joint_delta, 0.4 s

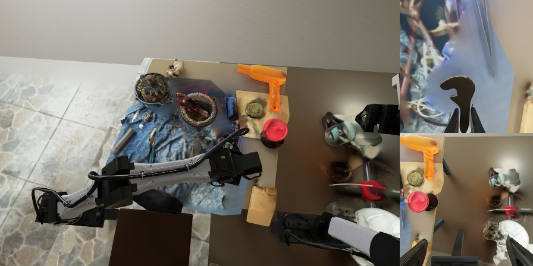R joints -14 78 98 -85 -6 -12, 274 -451 303, 44 -1 -90, -1 -100 0, 92. L joints -74 143 129 -65 -6 -61, 167 -101 40, 17 -14 -97, -21 -97 11, 12. Camera -4 -24 858, 35 3 -94, 8 -100 0

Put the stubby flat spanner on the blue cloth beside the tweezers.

L496546527500477481488
